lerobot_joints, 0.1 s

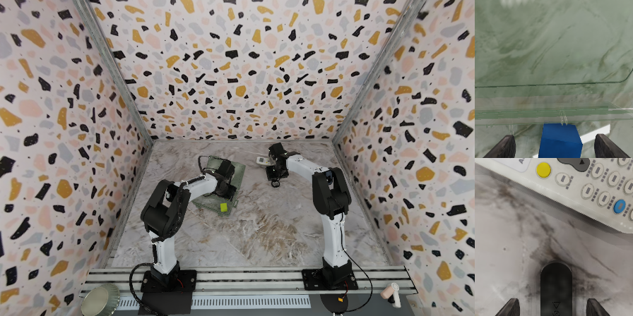R joints 19 127 96 -40 3 7, 471 -147 24, 33 7 -94, 20 -98 0, 53. L joints -30 109 70 -31 -2 -7, 364 102 32, 32 -14 -94, -39 -92 0, 64. Camera -129 50 868, 65 -1 -76, -1 -100 0
{"right_j1.pos": 19.0, "right_j2.pos": 126.8, "right_j3.pos": 95.8, "right_j4.pos": -40.5, "right_j5.pos": 2.6, "right_j6.pos": 7.4, "right_grip.pos": 57, "left_j1.pos": -30.2, "left_j2.pos": 109.3, "left_j3.pos": 69.6, "left_j4.pos": -30.5, "left_j5.pos": -1.9, "left_j6.pos": -6.7, "left_grip.pos": 68}

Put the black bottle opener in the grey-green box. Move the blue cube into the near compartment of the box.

{"right_j1.pos": 18.6, "right_j2.pos": 128.2, "right_j3.pos": 95.9, "right_j4.pos": -40.0, "right_j5.pos": 2.1, "right_j6.pos": 6.6, "right_grip.pos": 56, "left_j1.pos": -30.3, "left_j2.pos": 109.3, "left_j3.pos": 68.1, "left_j4.pos": -28.5, "left_j5.pos": -1.4, "left_j6.pos": -6.3, "left_grip.pos": 68}
